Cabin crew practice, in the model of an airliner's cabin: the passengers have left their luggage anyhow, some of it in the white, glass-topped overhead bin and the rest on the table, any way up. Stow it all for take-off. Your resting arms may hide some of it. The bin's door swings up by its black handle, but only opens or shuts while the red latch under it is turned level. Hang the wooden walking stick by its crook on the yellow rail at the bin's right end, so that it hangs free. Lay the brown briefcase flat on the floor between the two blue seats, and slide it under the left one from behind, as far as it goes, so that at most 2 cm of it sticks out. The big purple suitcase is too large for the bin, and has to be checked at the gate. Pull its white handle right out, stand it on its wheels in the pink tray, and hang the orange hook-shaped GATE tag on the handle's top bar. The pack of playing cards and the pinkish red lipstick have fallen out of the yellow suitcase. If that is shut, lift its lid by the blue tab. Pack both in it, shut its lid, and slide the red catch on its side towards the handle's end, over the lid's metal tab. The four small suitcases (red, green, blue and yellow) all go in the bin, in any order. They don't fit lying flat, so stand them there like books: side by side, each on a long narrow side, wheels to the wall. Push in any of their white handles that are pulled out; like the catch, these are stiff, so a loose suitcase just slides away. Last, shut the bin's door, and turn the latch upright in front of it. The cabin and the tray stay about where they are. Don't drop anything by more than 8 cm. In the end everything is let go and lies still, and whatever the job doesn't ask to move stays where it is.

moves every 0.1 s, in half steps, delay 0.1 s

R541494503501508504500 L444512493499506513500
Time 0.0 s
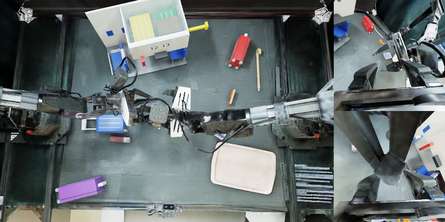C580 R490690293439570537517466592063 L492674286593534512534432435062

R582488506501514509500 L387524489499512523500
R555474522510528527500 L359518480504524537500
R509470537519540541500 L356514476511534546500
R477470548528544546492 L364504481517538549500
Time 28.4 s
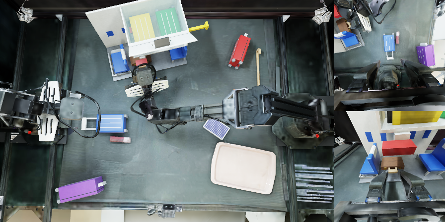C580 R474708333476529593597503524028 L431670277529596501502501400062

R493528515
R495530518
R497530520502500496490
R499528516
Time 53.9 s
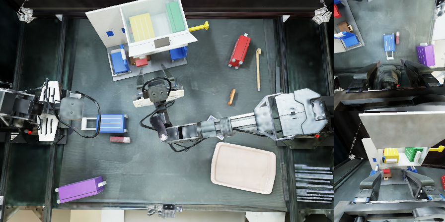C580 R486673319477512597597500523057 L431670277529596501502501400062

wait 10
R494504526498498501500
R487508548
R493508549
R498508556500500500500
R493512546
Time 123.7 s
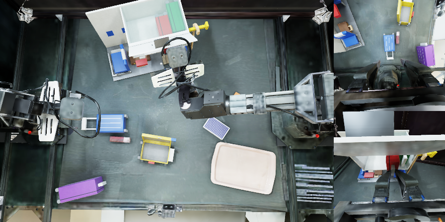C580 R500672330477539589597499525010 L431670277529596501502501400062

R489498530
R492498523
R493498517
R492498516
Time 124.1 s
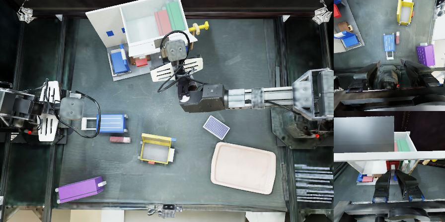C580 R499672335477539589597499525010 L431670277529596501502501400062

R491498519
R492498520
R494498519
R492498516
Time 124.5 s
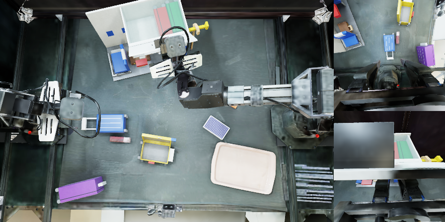C580 R499672337477539589597499525010 L431670277529596501502501400062

R492500510
R495498506
R495498503
R498498504
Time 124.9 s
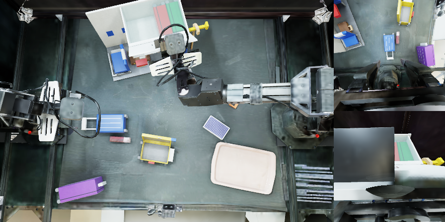C580 R498672339477539589597499525010 L431670277529596501502501400062

R498500504
R495498503
R497498502
R497498500
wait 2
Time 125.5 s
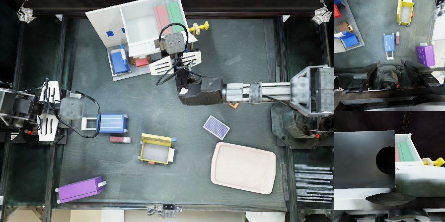C580 R498672339477539589597500525010 L431670277529596501502501400062

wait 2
R499498498500500500514 L491540494497502500500
R499500498500500500509 L480580489
R505498465500500500506 L465608488498502504500
R512500433 L456618487499502508500
R509502413498486504500 L451610493499500513500
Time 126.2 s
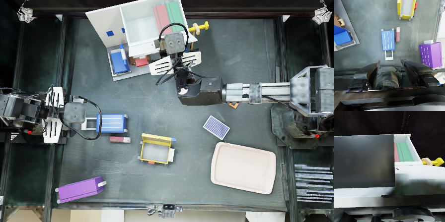C580 R498672338478539590597500524018 L427683276528596500502500400062

R509504408496476508500 L453598496500500514500
R522498423495456513505 L458574500502500513500
R536496433493442517505 L464556501502500513500
R553496436488434518508 L475532503501502509500
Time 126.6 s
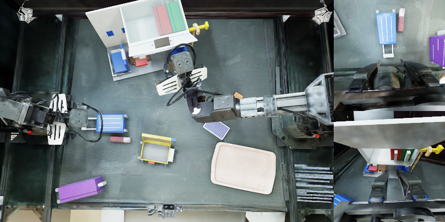C580 R500673324461539583591506540021 L420698275521598500502500400062

R567500438485434518505 L487516502
R580504436480436517507 L493508500
R590510437473438514505 L496506501
R603512430469440507508 L496506501
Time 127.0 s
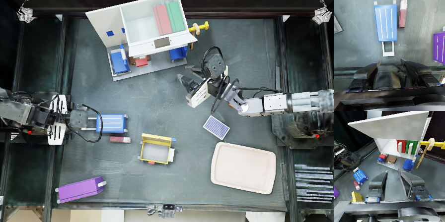C580 R509672313427539556567522571029 L418701275519598501502500400062

R612518423468442500506 L496506501
R621520418470446492508 L496504501
R624522415471450484505 L497504500
R627526416481454467507
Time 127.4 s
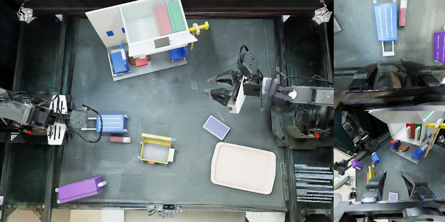C580 R527672300412543520538539584039 L418701275519598500501500400062

R631528418495456455505
R624524430506458447508
R613518438510462441506
R594502449514464444508
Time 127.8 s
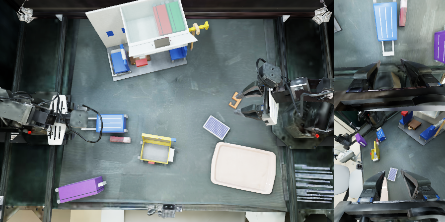C580 R548674286423564497525534591048 L418701275519598500501500400062

R579494452517462444505
R565492457521464446507
R555490464523464449505
R539492472524468458508
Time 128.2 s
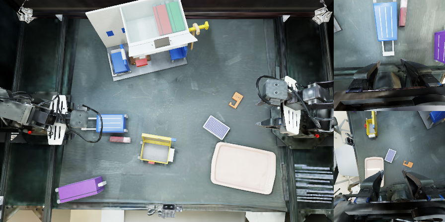C580 R563673279449586493514516598056 L418701275519598501501500400062

R527494479523474467506
R510496486517482478500
R498498490511490488500
R494500495504496492500
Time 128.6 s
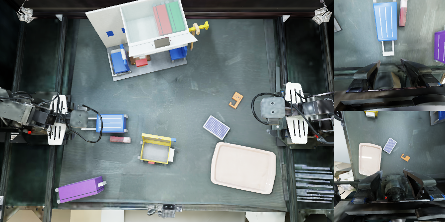C580 R567671277464593499501501600062 L418701275519598501501500400062

R497504492501498494500
R497504492
R497504492
R498506490
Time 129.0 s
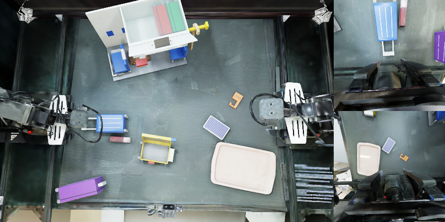C580 R567670277466594501501499600062 L418701275519598501501500400062

R497504492
R498502494
hold
hold
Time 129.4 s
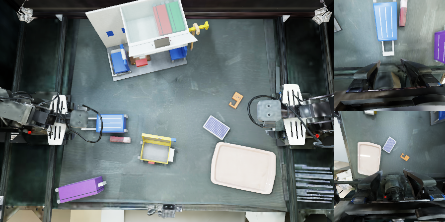C580 R567671276467594500500500600062 L418701275518598501501500400062

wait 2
L510520503499498498500
L518536505
L519544506498496497500
L513530505
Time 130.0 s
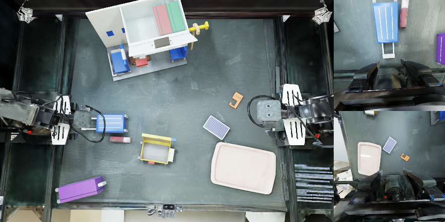C580 R567671276467594500500500600062 L420705276519598500502500400062

L504526502
L498526501
L497524502500500503500
L497522502
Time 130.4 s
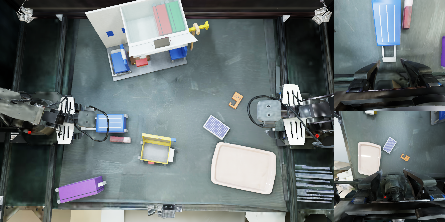C580 R567671276467594500500500600062 L421710276520598500502500400062

L498520504
L498518501500498503500
L498518501
L498516501
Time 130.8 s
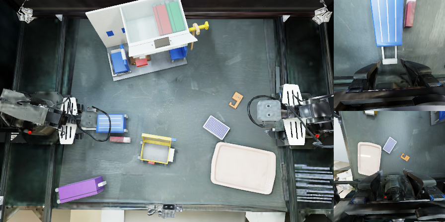C580 R567671276467594500500500600062 L421713276519598500502500400062

L498512501
L497506502
L497502502
hold
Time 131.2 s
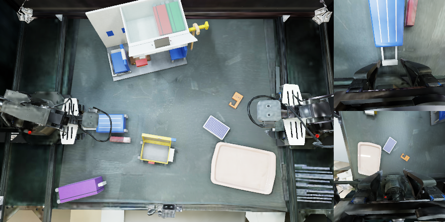C580 R567671276467594500500500600062 L421715276518598500502500400062

hold
L500500503501498502471
L500500503501498502471
L500500500500500500484
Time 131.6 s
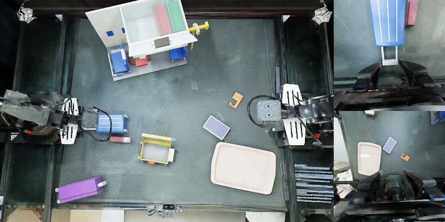C580 R567671276467594500500500600062 L421715276518598500503500400048

L502498499500500500490
L500500500500500500490
L500500500500500500490
L488472504502500506490
L476444507502500513490
L500426500497496500490
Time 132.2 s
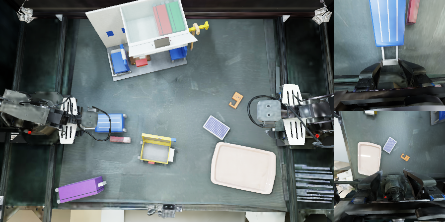C580 R567671276467594500500500600062 L418713277514599501503501400045

L531420493493492483490
L562430483485484464490
L579438481478476452490
L592444477471468445490
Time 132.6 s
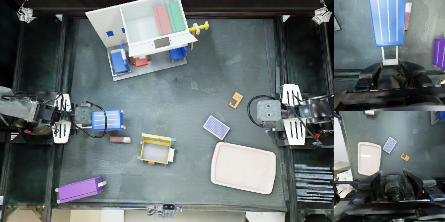C580 R567671276467594500500500600062 L422702276523597497509495401045

L598448475467464443490
L596450476462462446490
L593452479460460450490
L591452483459460453490
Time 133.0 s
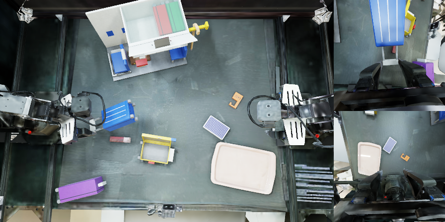C580 R567671276467594500500500600062 L438694272554583487526469409045

L592450484459462456490
L592450489458462458490
L594448490458460461490
L591446497460460460490
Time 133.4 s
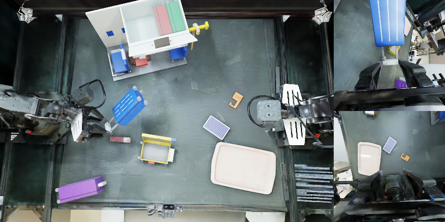C580 R567671276467594500500500600062 L453686269577562485536438430045

L592442499461460459490
L591438507463458458490
L591434514463456458490
L588430521464456457490
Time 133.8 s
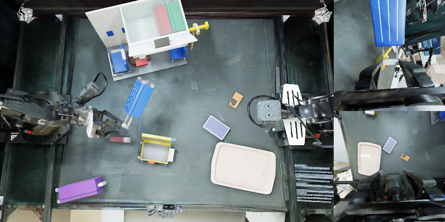C580 R567671276467594500500500600062 L468679270591541494535416458045

L581434524469456456490
L573434527473454455490
L567436529477454453490
L559442532478454455490
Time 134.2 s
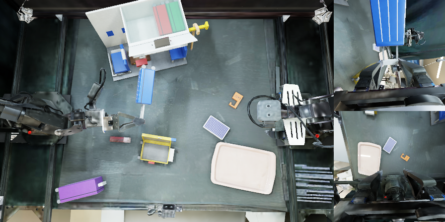C580 R567671276467594500500500600062 L481671275597520515522404485046

L554450531481454455490
L541468534486462466490
L530482535489472474490
L512502538496486488490
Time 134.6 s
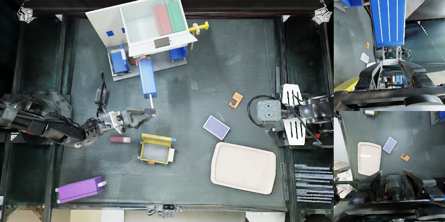C580 R567671276467594500500500600062 L490667280593503537503400501046

L502512540501496494490
L498506526
L496498512
L497490500
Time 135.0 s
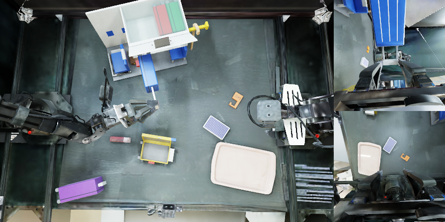C580 R567671276467594500500500600062 L491670286591502541500400504046

L496488498
L497488500
L497488500
L497488500
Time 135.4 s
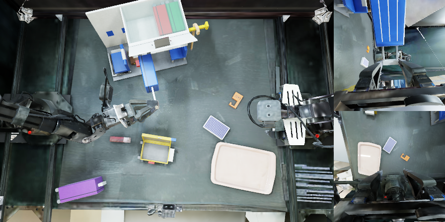C580 R567671276467594500500500600062 L491671286591501541500400503046

L497490500
L497492500
L499496498
hold
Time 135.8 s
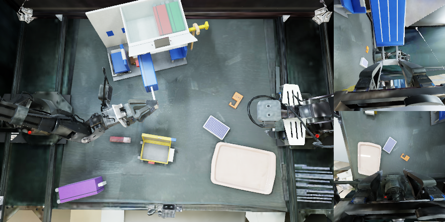C580 R567671276467594500500500600062 L491669286591500541499400502046

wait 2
L495506513
L490508524500498500490
L491510529
L491508529
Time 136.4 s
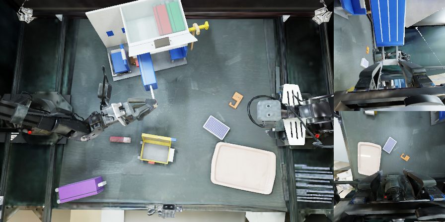C580 R567671276467594500500500600062 L490670288591500541499400501046

L492508523
L494506523
L495506521
L494506516
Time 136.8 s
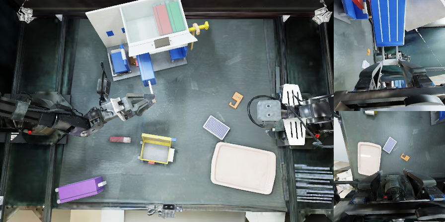C580 R567671276467594500500500600062 L489671292591500541499400501046

L494506519
L494504519
L495506521498500501490
L496504512
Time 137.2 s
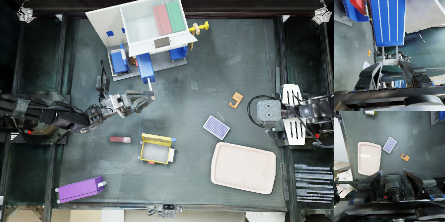C580 R567671276467594500500500600062 L488672294591500541499400501046

L499502508
L498502504
hold
L500504503
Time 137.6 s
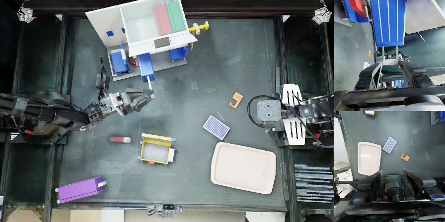C580 R567671276467594500500500600062 L488672295591500540499400501046

L501502504
L501504504
L500504503
hold
hold
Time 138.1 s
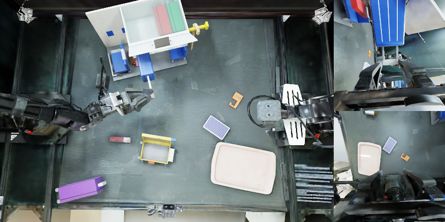C580 R567671276467594500500500600062 L488672295591500541499400502046

hold
L494504526498498501490
L489506550498496501490
L485504559
L482500554
L482498544
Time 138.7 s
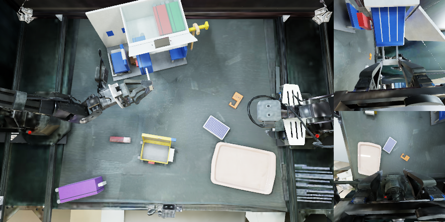C580 R567671276467594500500500600062 L486673303591501542500400502046

L482500540
L487498526
L487498524
L491498521
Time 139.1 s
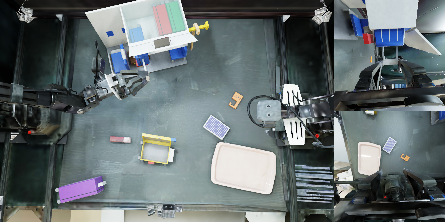C580 R567671276467594500500500600062 L483673309591501542500400502046

L488500525
L491498519
L492498516
L493500515500502500490
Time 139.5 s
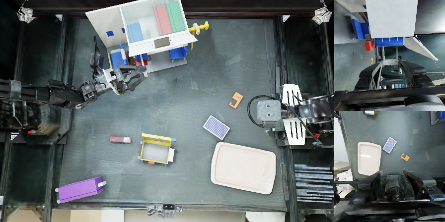C580 R567671276467594500500500600062 L482673313591501542500400502046

L492500516
L491498519
L493498515
L496500508
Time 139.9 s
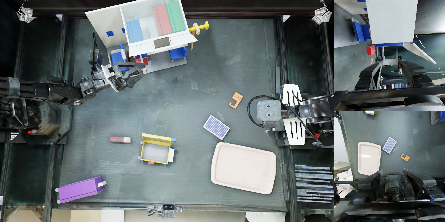C580 R567671276467594500500500600062 L481673315591501541500400502046

L498498504
hold
hold
hold
L498498501500500500514
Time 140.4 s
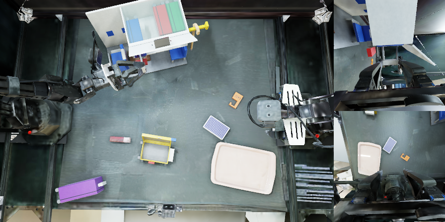C580 R567671276467594500500500600062 L480673316591501541500400502046

L498498501502500499509
L500498500502500499505
hold
L500504500
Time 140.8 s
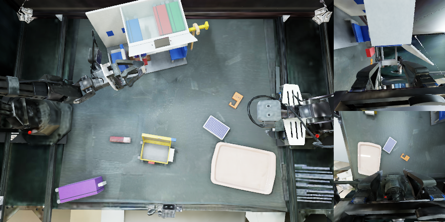C580 R567671276467594500500500600062 L480672316591500541499400501054

hold
L506502477
L511502453
L513502452498488501500
L506504474498470501500
